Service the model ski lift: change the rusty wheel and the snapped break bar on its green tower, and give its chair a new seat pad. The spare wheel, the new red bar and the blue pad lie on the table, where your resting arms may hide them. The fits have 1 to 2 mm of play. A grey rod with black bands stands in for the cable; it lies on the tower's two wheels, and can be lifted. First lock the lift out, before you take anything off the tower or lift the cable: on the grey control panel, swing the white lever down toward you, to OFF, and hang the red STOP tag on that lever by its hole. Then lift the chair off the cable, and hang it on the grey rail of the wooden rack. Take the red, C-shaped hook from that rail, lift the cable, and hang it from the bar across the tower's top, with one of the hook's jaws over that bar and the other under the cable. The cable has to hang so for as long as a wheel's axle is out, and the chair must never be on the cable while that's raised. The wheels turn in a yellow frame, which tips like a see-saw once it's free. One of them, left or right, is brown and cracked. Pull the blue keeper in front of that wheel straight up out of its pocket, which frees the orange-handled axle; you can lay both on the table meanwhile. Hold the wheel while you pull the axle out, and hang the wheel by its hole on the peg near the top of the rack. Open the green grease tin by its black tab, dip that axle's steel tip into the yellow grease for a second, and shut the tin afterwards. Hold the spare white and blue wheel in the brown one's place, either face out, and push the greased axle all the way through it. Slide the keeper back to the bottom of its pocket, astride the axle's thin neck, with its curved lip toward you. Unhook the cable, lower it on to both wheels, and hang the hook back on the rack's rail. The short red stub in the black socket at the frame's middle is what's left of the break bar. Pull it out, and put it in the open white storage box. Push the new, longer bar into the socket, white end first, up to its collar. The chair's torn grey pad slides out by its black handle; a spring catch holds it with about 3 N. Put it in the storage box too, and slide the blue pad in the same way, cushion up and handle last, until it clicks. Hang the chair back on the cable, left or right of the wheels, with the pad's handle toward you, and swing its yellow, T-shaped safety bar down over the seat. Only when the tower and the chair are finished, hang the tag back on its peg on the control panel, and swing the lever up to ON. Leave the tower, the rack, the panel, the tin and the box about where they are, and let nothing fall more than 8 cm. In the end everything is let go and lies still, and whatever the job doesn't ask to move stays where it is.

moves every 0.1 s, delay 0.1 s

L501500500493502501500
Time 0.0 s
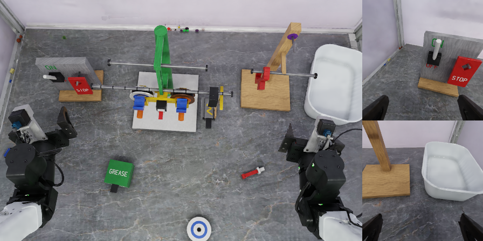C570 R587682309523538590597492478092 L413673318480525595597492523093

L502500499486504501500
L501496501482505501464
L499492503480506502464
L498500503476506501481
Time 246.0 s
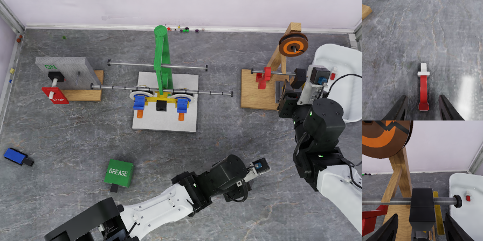C570 R577665335509533594600500491054 L548702281569568526534501406042

L503525493
L502521494
L499509498500499501500
L497499503501499500500
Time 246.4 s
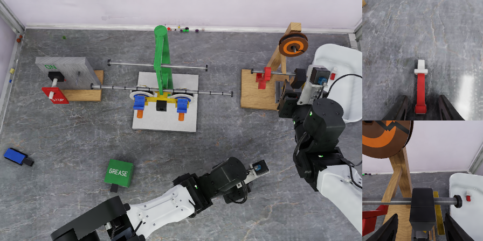C570 R577665335509533594600500491054 L549704281569568525534500406042

L497500503
L499500501
hold
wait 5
L499500501501500500466
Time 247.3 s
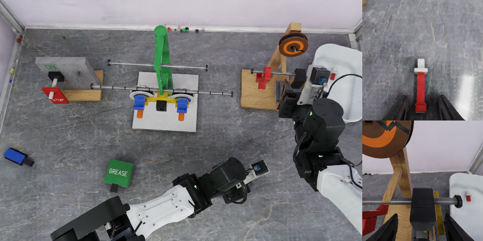C570 R577665335509533594600500491054 L549704281569568525534501406042

L500500501500500500466
L500500500500500500483
L500500500500500500495
L500500500500500500495
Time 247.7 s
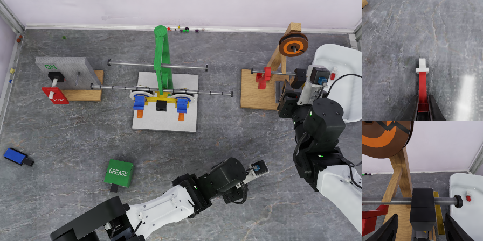C570 R577665335509533594600500491054 L548704281568568526535501406013

L500500500500500500495
L501484507501496499490
L502468513501491498490
L478466513500480499490
L456468512499471500490
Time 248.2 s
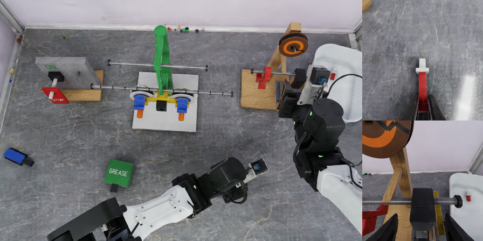C570 R577665335509533594600500491054 L547699283567568531540502408013

L437474509498465502490
L428481508497461503490
L428482509497460503490
L426481510498459503490
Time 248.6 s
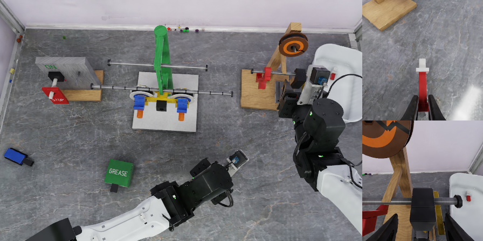C570 R577665335509533594600500491054 L528689284553568550567502426013

L426479510499458503490
L424480509499458503490
L425477510499458503490
L426473510499458502490
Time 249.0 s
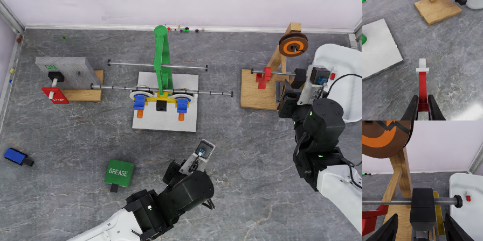C570 R577665335509533594600500491054 L508678288532568566590501456013

L434470512500463501490
L443466513502467499490
L466478520502478500490
L484493526501487501490
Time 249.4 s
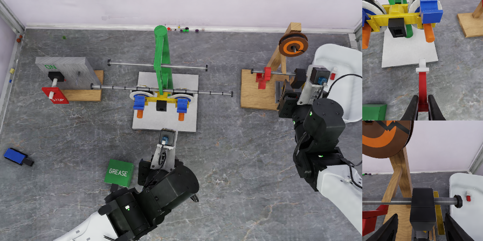C570 R577665335509533594600500491054 L492668292511566574599499486013

L492504526499493504490
L494509524498496505490
L494507518498498505490
L493503514498499504490
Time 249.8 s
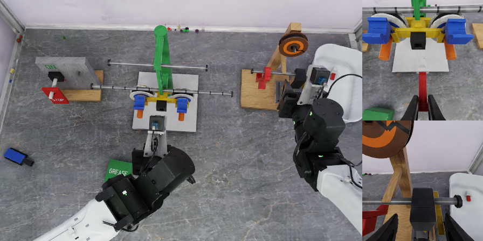C570 R577665335509533594600500491054 L488669299504567574600501493013

L497503510498499503490
L501503507
L504504504
L503505503498501502490
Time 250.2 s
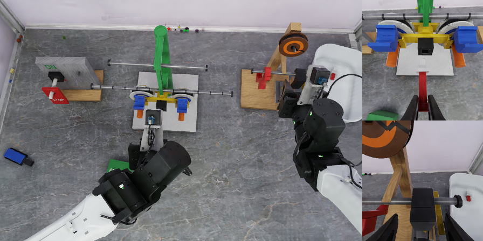C570 R577665335509533594600500491054 L487668301503567574600502494013

L503506502498501502490
L503506502498501502490
L502506503
L503506503
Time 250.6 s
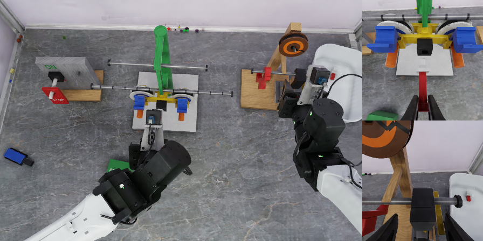C570 R577665335509533594600500491054 L487668301503567574600502494013

L502506502
L502506502
L502506503
L502506503
L502506503
L502506503
L502506503
L502505502
L503503502
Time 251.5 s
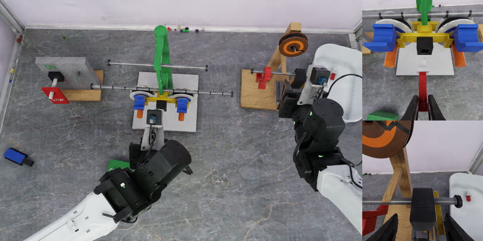C570 R577665335509533594600500491054 L487670301502568573600504493013

L502499501
L502498501
L502498501
L502498501
L501498501
L501498501
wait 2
L501499504
L501498506
L501499509
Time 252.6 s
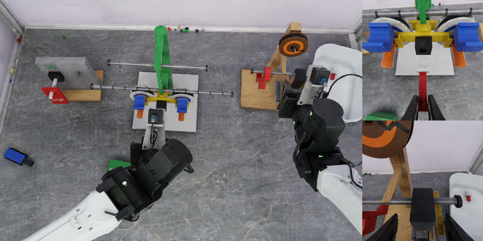C570 R577665335509533594600500491054 L487670302502568573600503493013

L501499509
L501500506
L502499504
L503499502
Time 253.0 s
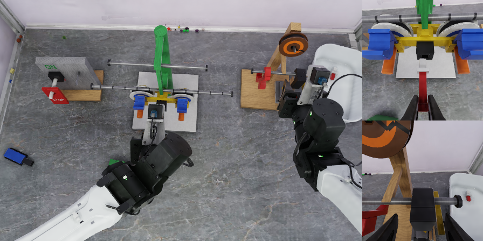C570 R577665335509533594600500491054 L487670304502568573600504494013

L503499502
L502499502
L502499502
L502499502
L502498502
L502499502
L502498501
L501499501
L501499501
L501499501
L501499501
L501499501
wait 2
L501499502
L501499504
L501499506
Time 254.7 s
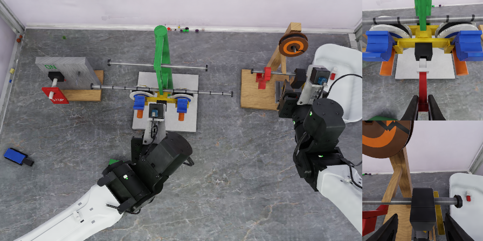C570 R577665335509533594600500491054 L488670305502568573600504493013

L501500506
L501500507
L501499509
L501499507
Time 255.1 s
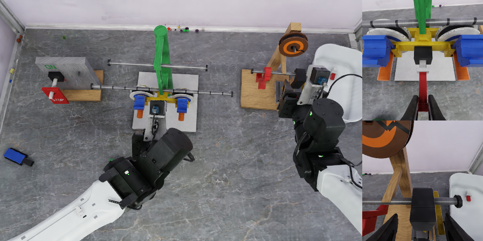C570 R577665335509533594600500491054 L488670307502568573600504493013

L501499507
L501499507
L501499507
L501499505
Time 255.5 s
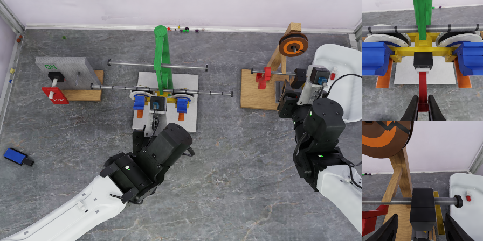C570 R577665335509533594600500491054 L488670309502568573600504493013

L501499503
L501499503
L500499503
L501499503
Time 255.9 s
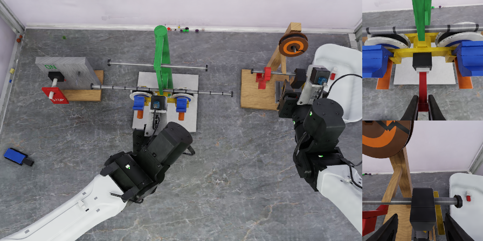C570 R577665335509533594600500491054 L488670309502569573600504493013

L500499503
L500499503
L500499503
L500499503
L501499503
L501499503
L500499503
L501499503
L501499503
L501499503
L500499503
L501499503
R500500500500500500460 L501499503501499500526
R500500500500500500460 L501499503501499500526
R500500500500500500477 L500499502501499500520
R500500500500500500492 L498500498
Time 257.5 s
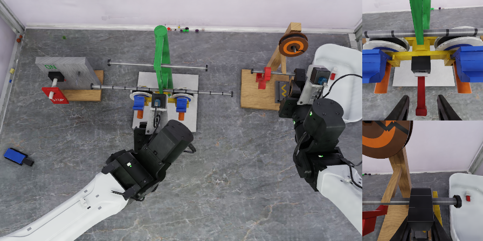C570 R577665335509533594600500491022 L489670310503568573600503493038

R500500500500500500492 L498500497
R500500500500500500492 L498500497
R500491502499500500490 L495488486500498500500
R500483503 L493476474501497500500
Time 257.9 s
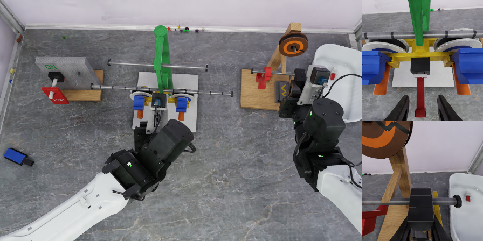C570 R577665335509533594600500491022 L489670310503568573600503493038

R498484495497500500490 L498466467502500499500
R496485487 L505457464504504498500
R497486473500501501490 L488467468504508499500
R499489461500502502490 L466483472503509501500
